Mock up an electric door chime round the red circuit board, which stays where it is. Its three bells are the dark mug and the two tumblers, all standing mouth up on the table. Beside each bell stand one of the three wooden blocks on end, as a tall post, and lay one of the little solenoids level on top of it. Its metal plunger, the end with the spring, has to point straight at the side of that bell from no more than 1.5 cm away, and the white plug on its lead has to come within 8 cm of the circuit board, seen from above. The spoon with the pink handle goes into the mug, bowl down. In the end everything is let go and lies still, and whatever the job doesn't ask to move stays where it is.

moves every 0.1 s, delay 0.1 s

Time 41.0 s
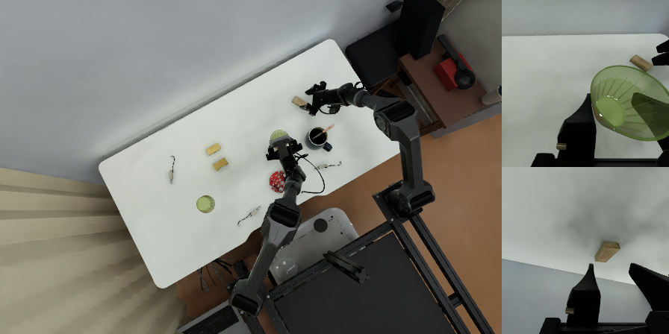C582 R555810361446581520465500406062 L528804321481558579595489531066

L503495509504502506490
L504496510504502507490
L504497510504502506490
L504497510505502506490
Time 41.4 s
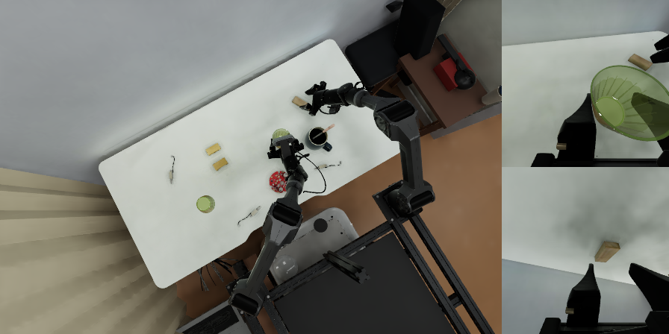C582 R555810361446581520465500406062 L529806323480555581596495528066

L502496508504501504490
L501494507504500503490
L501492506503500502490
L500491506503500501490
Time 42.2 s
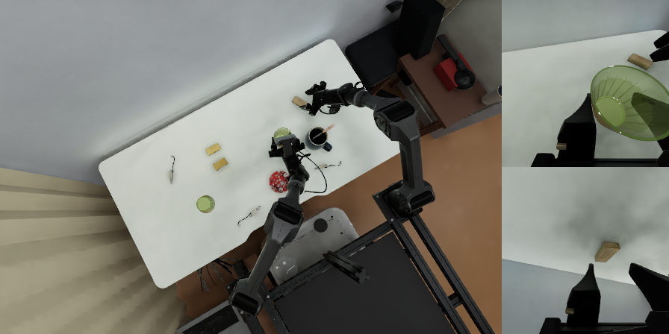C582 R555810361446581520465500406062 L529807325478552582596499526066

L500495503
L501496502
L500497501
L500498501
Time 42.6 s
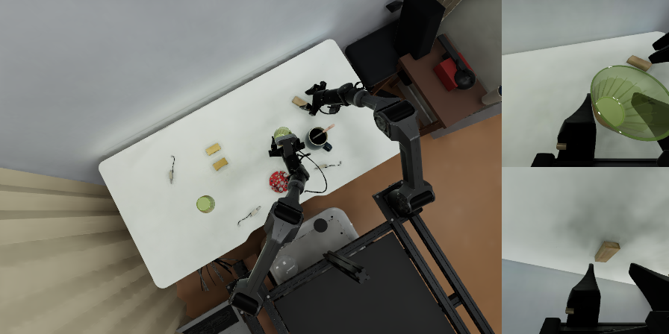C582 R555810361446581520465500406062 L529806325478551583597499526066

hold
hold
L500504502
L501509503501500500490
L501512503
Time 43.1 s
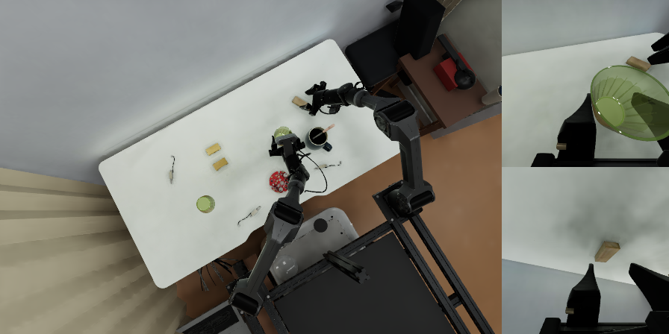C582 R555810361446581520465500406062 L530805326478550584597498526066

L500516500500501501490
L499515498
L498511498
L498508498499499500528
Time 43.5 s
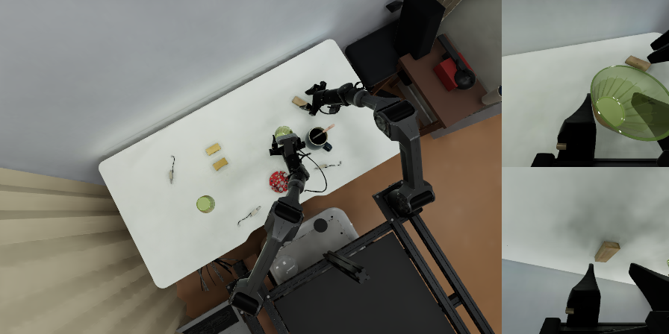C582 R555810361446581520465500406062 L530807327479549584597499524066

L498507498499499500528
L497507498499499500523
L497509497499499500505
L498509497
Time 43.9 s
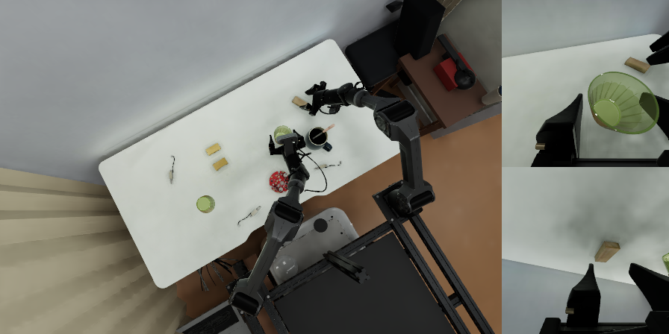C582 R555810361446581520465500406062 L530807327479548585597499525092

L498507497
L499504499
L500495495499500499500
L500487491498500499500
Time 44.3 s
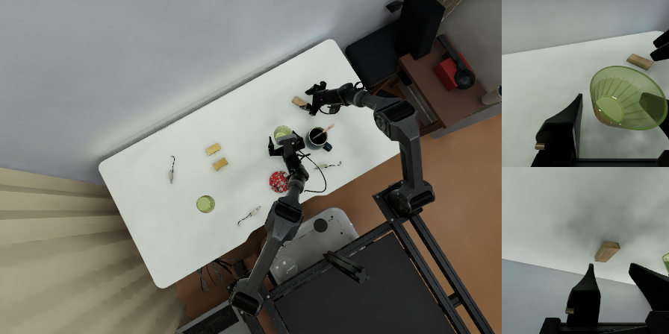C582 R555810361446581520465500406062 L530809326479549584597499525093

L501475484
L504463480498501499500
L501454473499499497500
L496450467500496496500
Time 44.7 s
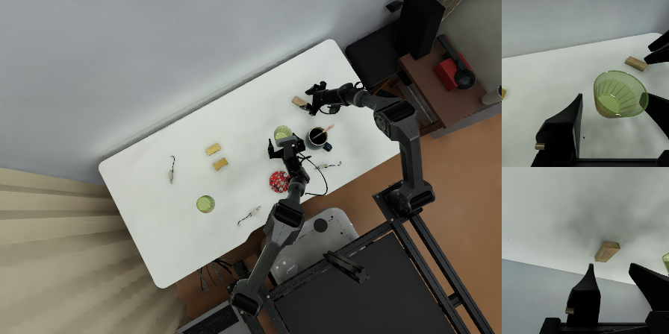C582 R555810361446581520465500406062 L529803323478551583597500525093

L486459466500492495507
L479468468500490495507
L476476471500490495500
L472482471500489496500
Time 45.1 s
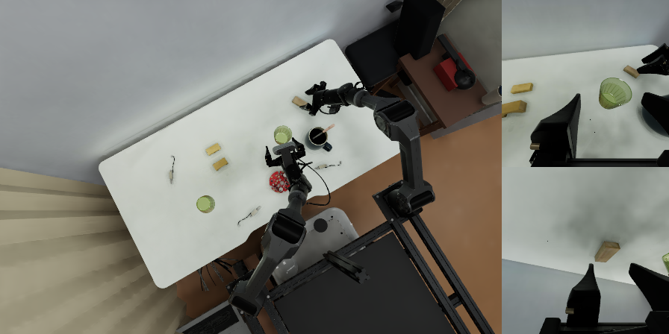C582 R555810361446581520465500406062 L525788312474552581594495533099

L469484470500488496500
L467487471499488497500
L464490471499487497500
L463492470499487497500
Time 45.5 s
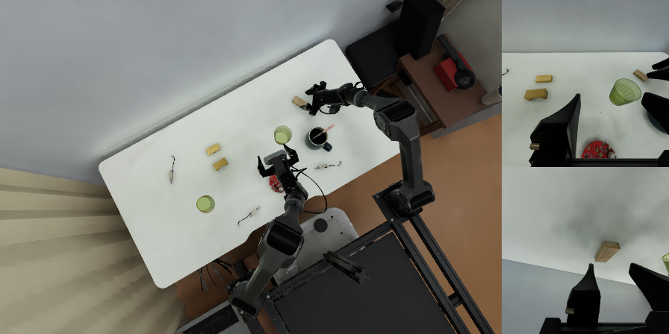C582 R555810361446581520465500406062 L517782303467554578589491544099

L462494470499487498500
L462496469499486498500
L462497469499486498500
L463498469499486498500
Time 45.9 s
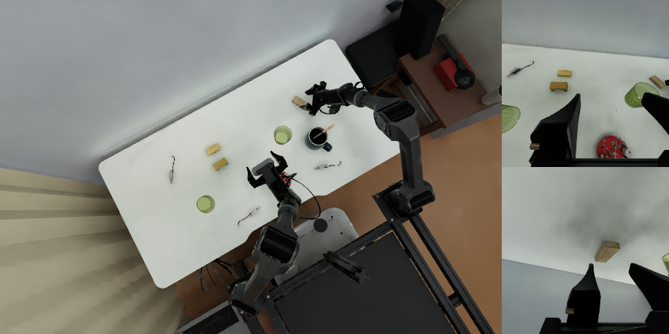C582 R555810361446581520465500406062 L505780294457555572582490557099

L463499469499485499500
L462500468499485499500
L462500468499485500500
L463501468499485500500
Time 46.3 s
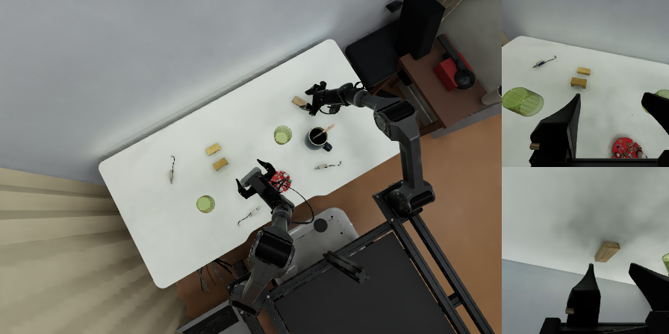C582 R555810361446581520465500406062 L494780285447556564572489569099

L462502468499484500500
L463503468499484500500
L463505467499483501500
L463506467499483501500
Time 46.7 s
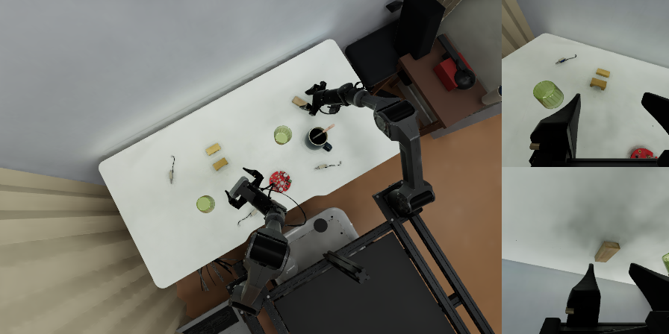C582 R555810361446581520465500406062 L483781276437557554559490580099

L465506468498484502500
L465510467497483502500
L465514467497482503500
L469516469496484502500
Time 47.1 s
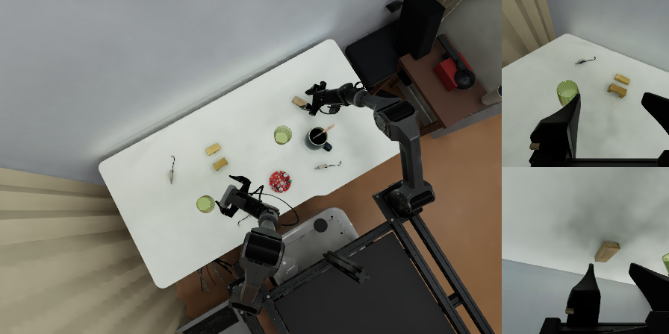C582 R555810361446581520465500406062 L472783269428556541544491589099

L472516471496486502500
L476514475496488502500
L479513477496489503500
L482511480497491502500
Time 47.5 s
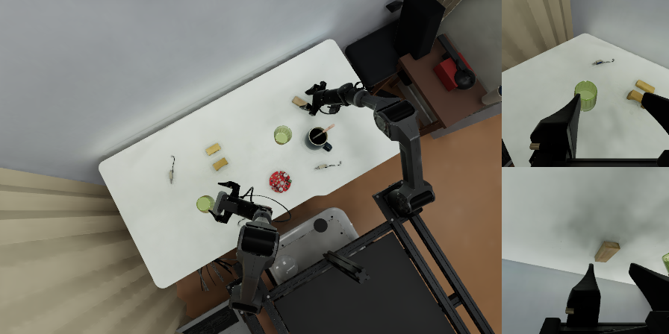C582 R555810361446581520465500406062 L463787262422555528530494595099

L487508485498493502500
L490507489498494501500
L491508492498495501500
L492508494498496501500
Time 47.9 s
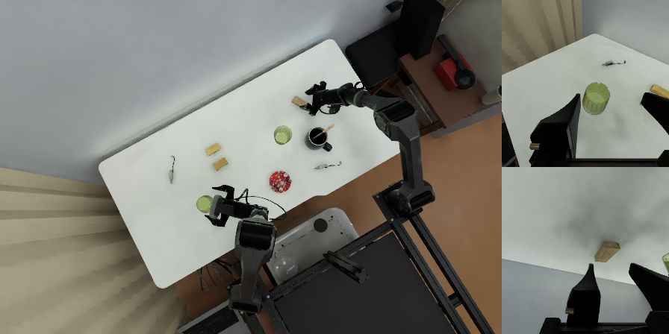C582 R555810361446581520465500406062 L459790258419554522524496597099

L492508494498496501500
L492507494498496501500
L492507494498496501500
L494506494499497501500
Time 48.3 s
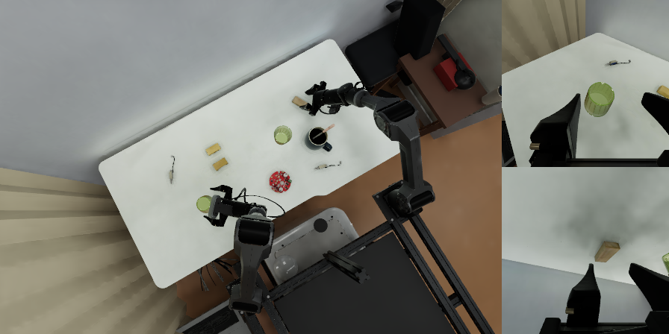C582 R555810361446581520465500406062 L457792258418554518520498598099

L496504495
L498502496
L498501497
L498501497
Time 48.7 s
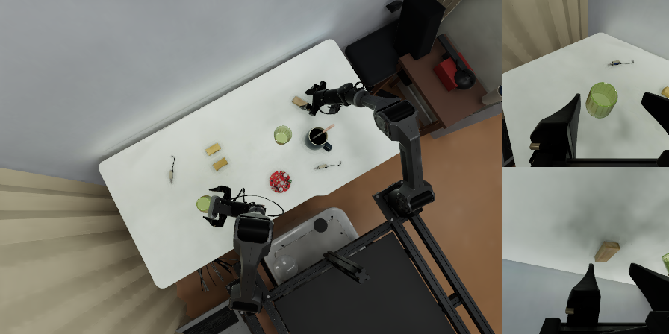C582 R555810361446581520465500406062 L456793257418554517519498598099

L498501497
L499501497
L499500498
L499500498
L499500498
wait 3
L495510500
L490520501
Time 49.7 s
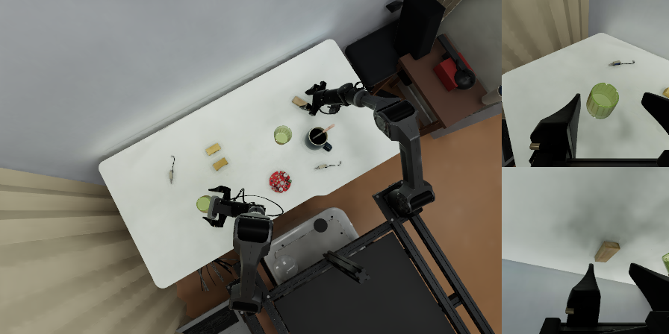C582 R555810361446581520465500406062 L456794256417554516518498598099

L485529503
L484531508
L487526509
L490520509
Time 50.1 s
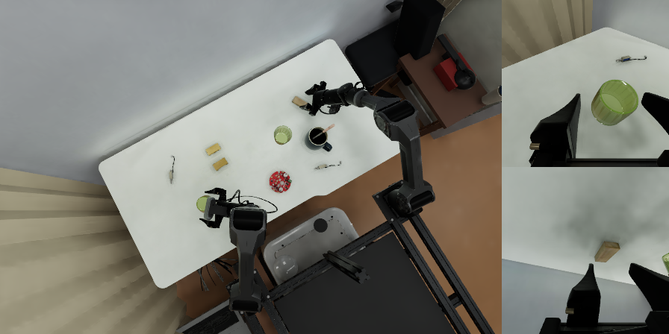C582 R555810361446581520465500406062 L451803255417554514516500599099

L495511508502502500460
L499505507501502500460
L500501506501502500460
L501500505501501500460
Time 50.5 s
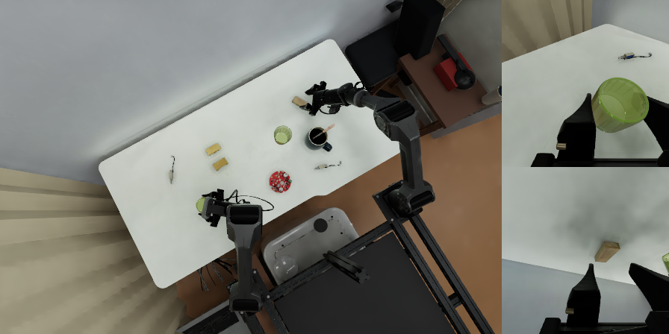C582 R555810361446581520465500406062 L449807256417554514516499599066

L501500505501501500460
L501500505501501500460
L501500504501501499460
L500492501502500499490
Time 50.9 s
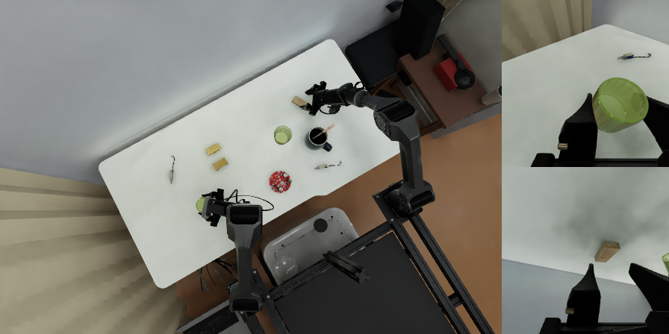C582 R555810361446581520465500406062 L449807256417554515517499599064

L500483498503499499490
L500479497505498492490
L501480495506498485490
L502487493506499479490
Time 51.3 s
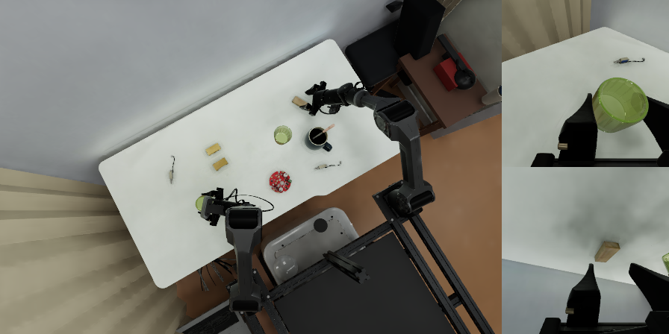C582 R555810361446581520465500406062 L449802257419556517516494599064

L504493492506499476490
L506497491505499475490
L507499490505499475490
L507501489504499475490
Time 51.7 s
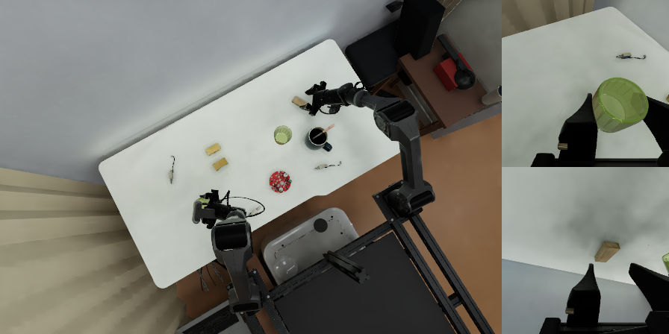C582 R555810361446581520465500406062 L450799256435574519510484598064

L508502489504498475490
L509502489503498475490
L509502489503498475490
L510503488502499474490
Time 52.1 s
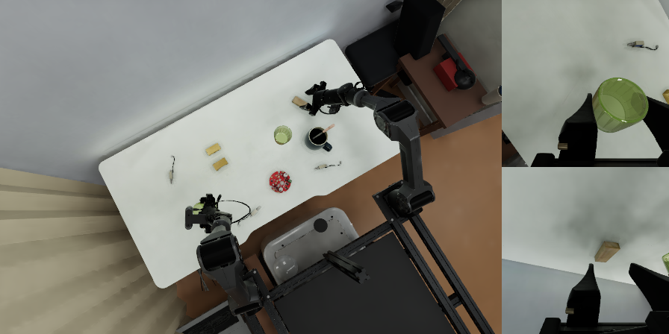C582 R555810361446581520465500406062 L451799252456588520501478598064

L510503488502499474490
L510502489501500474490
L509501492501500474490
L509500493501501475490
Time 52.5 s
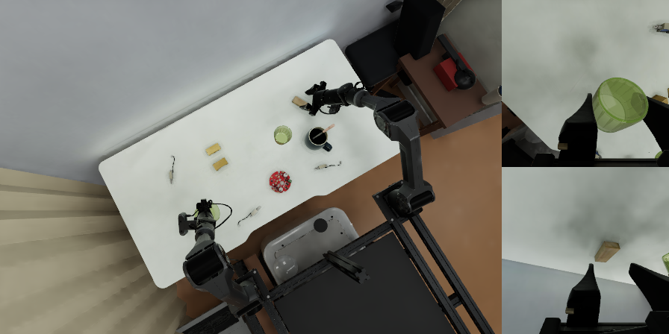C582 R555810361446581520465500406062 L453800247482596520492478597064

L509500493500502475490
L511502491499504474490
L512503490498506474490
L512503489496507474490
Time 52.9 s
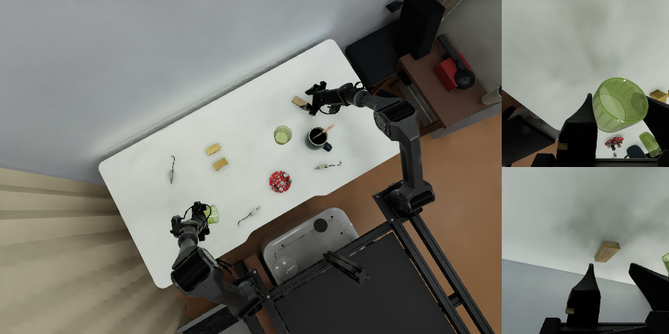C582 R555810361446581520465500406062 L454800245508598520486481597064

L512502489496507474490
L512501488495509474490
L512501488494510475490
L512501489493512476490
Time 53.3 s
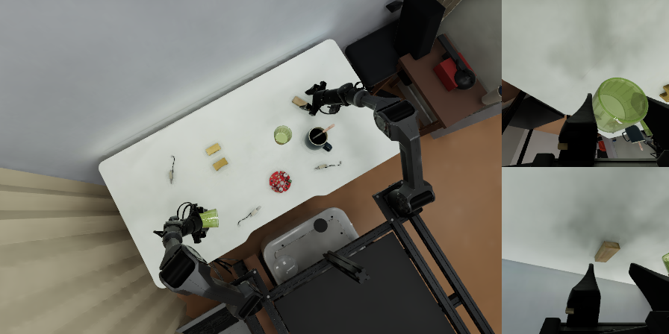C582 R555810361446581520465500406062 L455802242534593514490489599064

L511501489492512478490
L510498491494509483490
L509499493495508486490
L508500495495509487490
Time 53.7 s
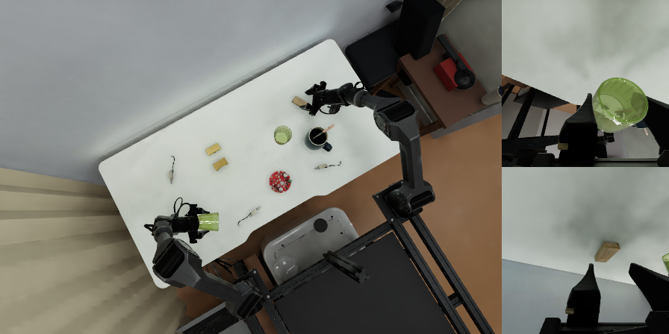C582 R555810361446581520465500406062 L456803239553585503500497600064

L507502495494510487490
L507500495495508490490
L508497496497505493490
L508495498498503495490
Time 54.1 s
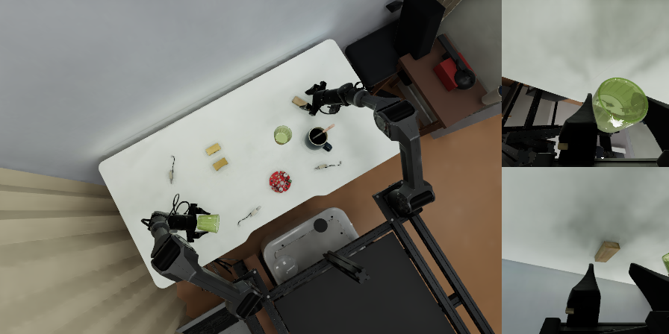C582 R555810361446581520465500406062 L456805238560580495507501600064

L508494499499501496490
L507494499499501496490
L508494499499501496490
L506495499499501497490
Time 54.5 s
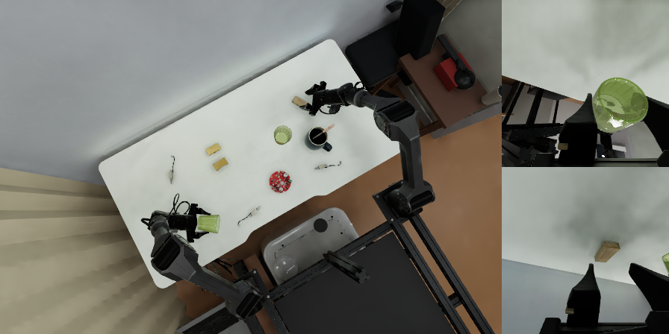C582 R555810361446581520465500406062 L457805238561579494508502600064

L504497500
L502498500
hold
hold
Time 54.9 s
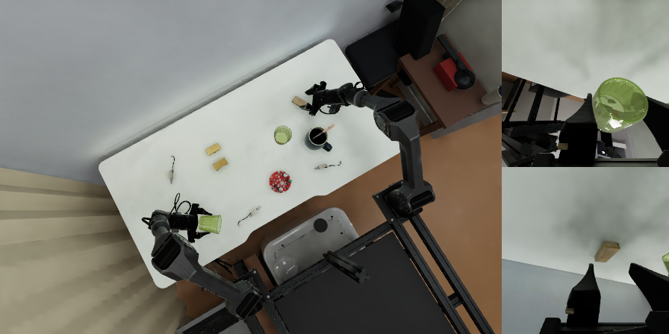C582 R555810361446581520465500406062 L458804237563577492509503600064

hold
L499507502501500500490
L498514503501499501490
L498517504
L497517505502499502490
L497512505502499502490
L497507504502500502490
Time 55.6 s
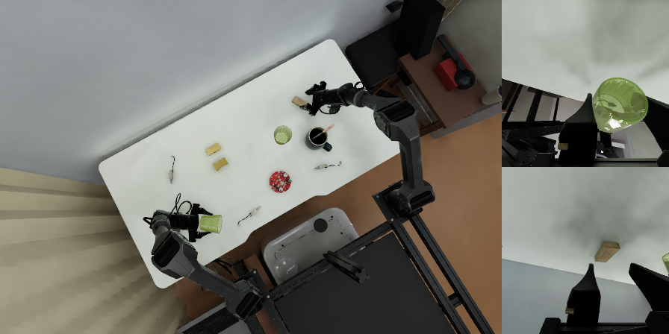C582 R555810361446581520465500406062 L458808238563577493508503600064

L497505503502500502526
L497504503502500502526
L497504503502500502521
L497504503
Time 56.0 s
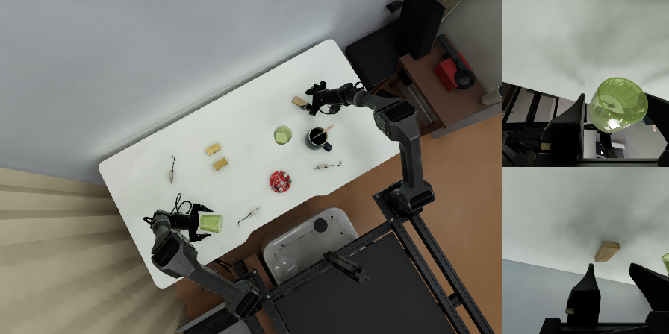C582 R555810361446581520465500406062 L458808238563577493508503600087

L498503502
L499502501
hold
L499493498
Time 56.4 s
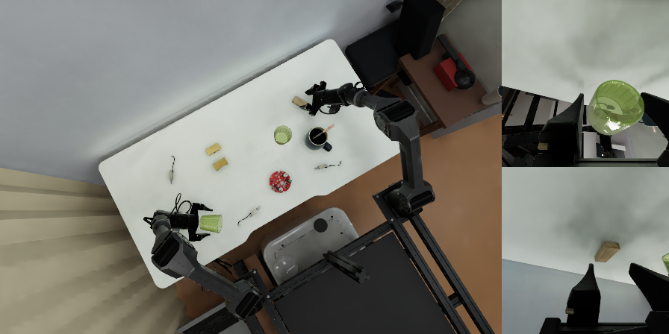C582 R555810361446581520465500406062 L457809239562579494507501600089

L498485496500501500500
L495475496502498503500
L493467496504496505500
L493472496506490508500
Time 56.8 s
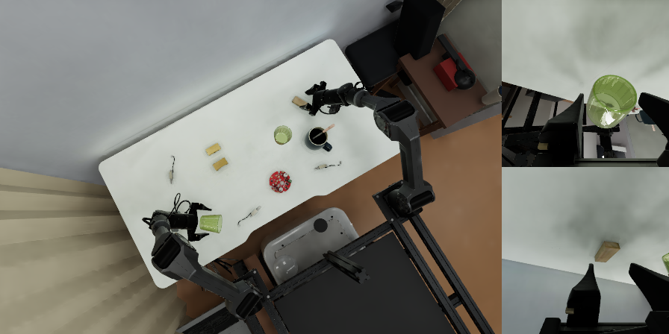C582 R555810361446581520465500406062 L457805239560580496507500600089

L493481498507485511500
L494488499507482513511
L495490500506482514511
L495490500505483516506
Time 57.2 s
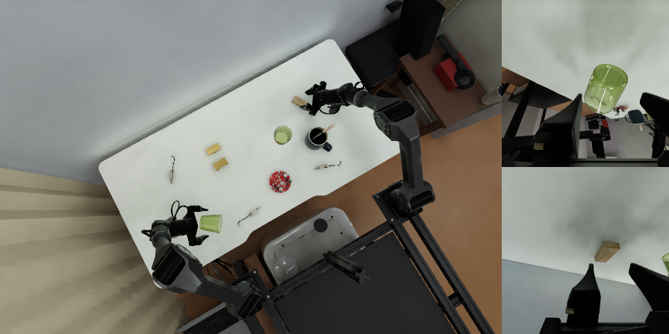C582 R555810361446581520465500406062 L456799239552585508495494600094

L495490500504483517500
L496490500503485519500
L497490499503486520500
L500490499502489521500
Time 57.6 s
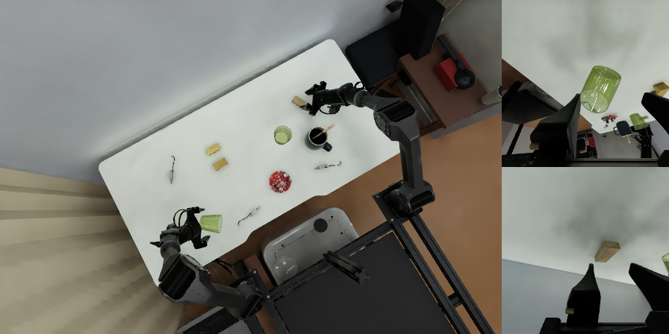C582 R555810361446581520465500406062 L455797239533592520478486597099

L502490499501491522500
L504492499499494523500
L505493498498496523500
L505494497497498524500
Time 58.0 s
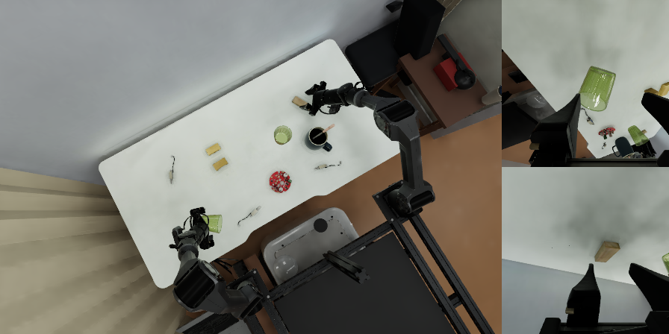C582 R555810361446581520465500406062 L456794239508597524473479594099

L505494496496500524500
L505495496495502523500
L505495497494504523500
L505495497494505522500
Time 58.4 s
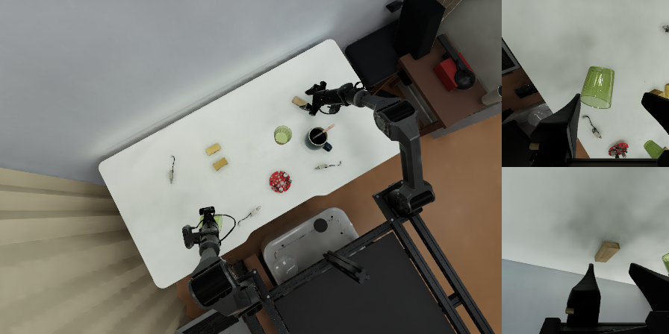C582 R555810361446581520465500406062 L460794239481596519483478596099

L505495496493505522500
L504496494492506521500
L504498493491507521500
L503500492490507521500
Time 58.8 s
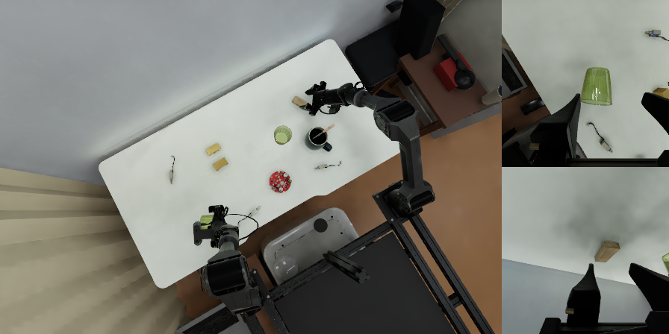C582 R555810361446581520465500406062 L463794239460590515495482598099

L502501493490507521500
L498503494490505519500
L495504497491503517500
L494504500493502515500
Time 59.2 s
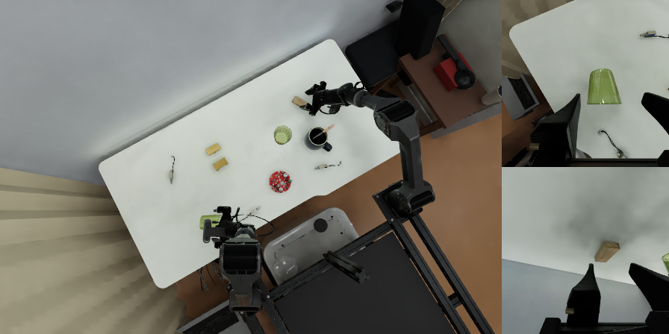C582 R555810361446581520465500406062 L464796237443582509506493600099

L495501500496501510500
L496499500498500506500
L497498501
L497498501
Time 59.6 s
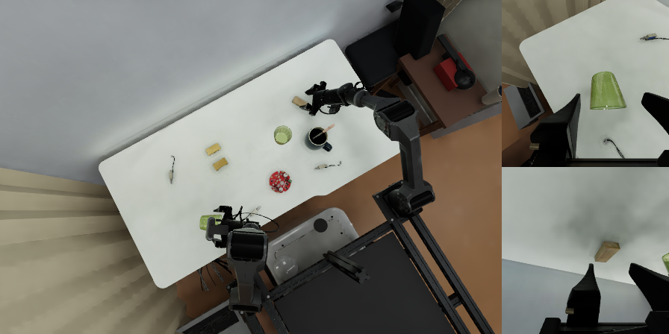C582 R555810361446581520465500406062 L463797237435576506508499600099

L497498501
L497498501
L498499501
hold
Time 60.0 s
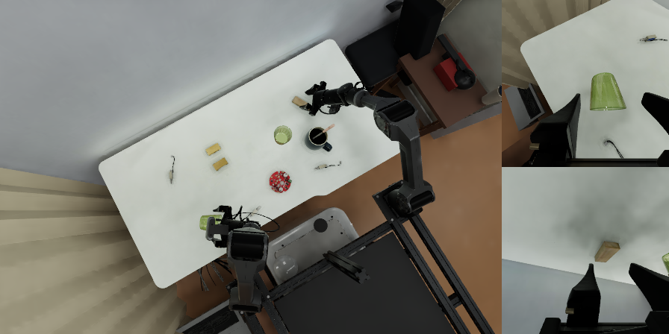C582 R555810361446581520465500406062 L462797237435575505508499600099

hold
hold
hold
L497508500
L493516501499501501500
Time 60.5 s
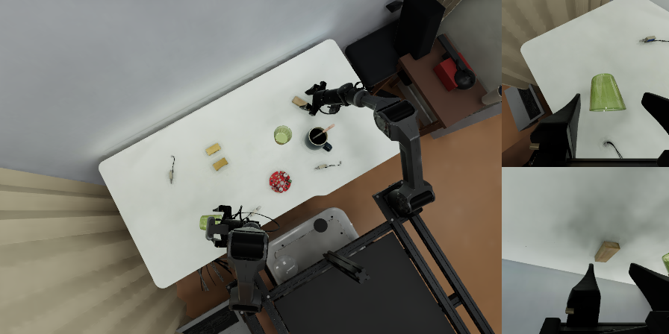C582 R555810361446581520465500406062 L462797237434575505508500600099

L489524501
L486528503
L486528503502499499500
L487526503502498499500
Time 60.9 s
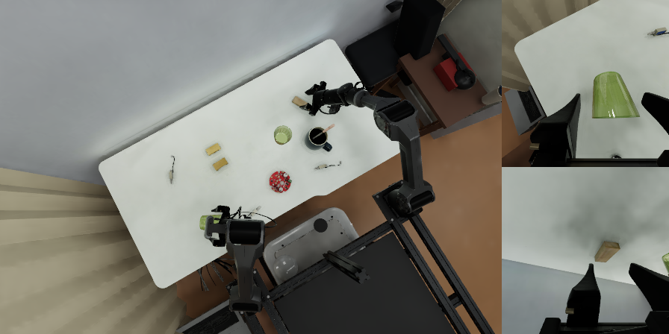C582 R555810361446581520465500406062 L459805237433575504509502600099

L490521503503498499500
L492516502503498499500
L494509502502499499460
L496504500501499499460
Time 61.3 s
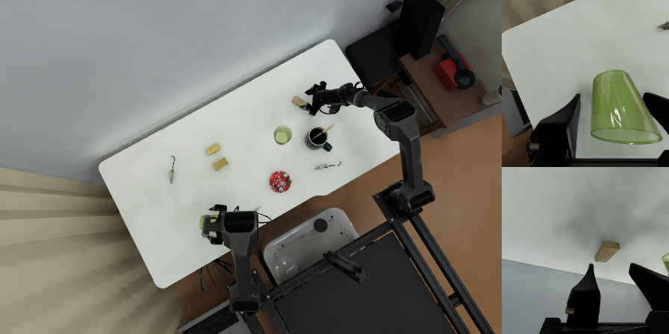C582 R555810361446581520465500406062 L457811238434575505508500600099

L498501500501499500460
L499500500501499500460
L499500500501499500460
L498500500501499499460
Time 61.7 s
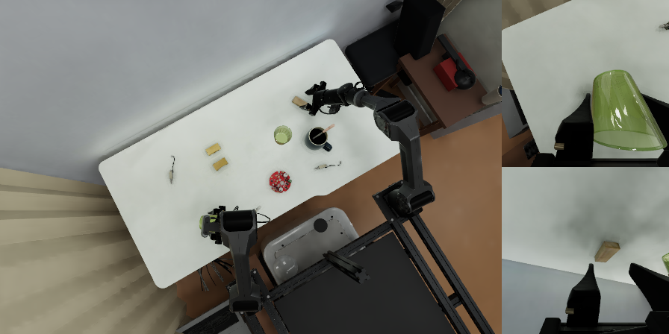C582 R555810361446581520465500406062 L456812238434575506508499600069

L500492500502499500490
L502483500503500500490
L504478502507497495490
L506477503509494489490
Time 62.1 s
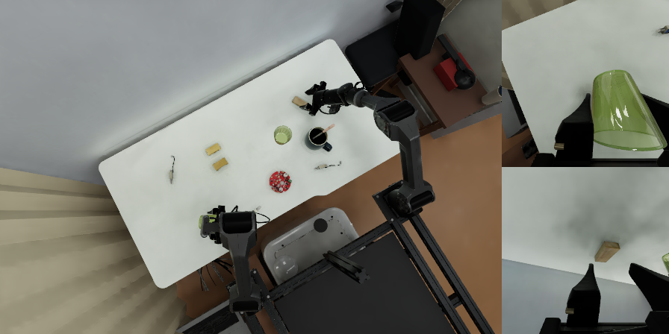C582 R555810361446581520465500406062 L456810239434575507507496600069

L508483505510491484490
L508489506510491481490
L510493507510491480490
L511495508509492479490
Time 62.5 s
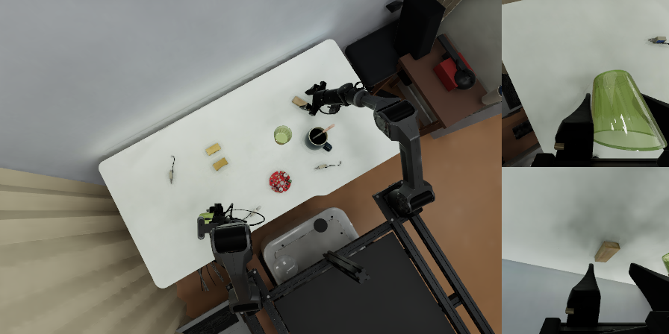C582 R555810361446581520465500406062 L457804242446583511495484599069

L513496510508493478490
L514497513508493477490
L514496516508494477490
L513496519508495477490
